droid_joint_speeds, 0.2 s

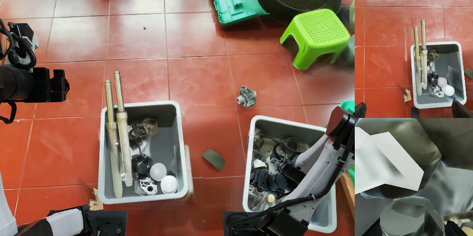R joints -35 143 32 15 -15 -18, 172 -313 39, 8 27 -96, -28 -92 -29, 66. L joints 13 77 100 -84 7 10, 278 296 561, 49 -1 -87, 2 -100 2, 92. Camera -26 4 1056, 43 0 -90, 1 -100 1

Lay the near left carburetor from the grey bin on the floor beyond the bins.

[0.01, 0.04, 0.00, 0.03, 0.00, 0.01, 0.29, 0.00, 0.00, 0.00, 0.00, 0.00, 0.00, 0.00]
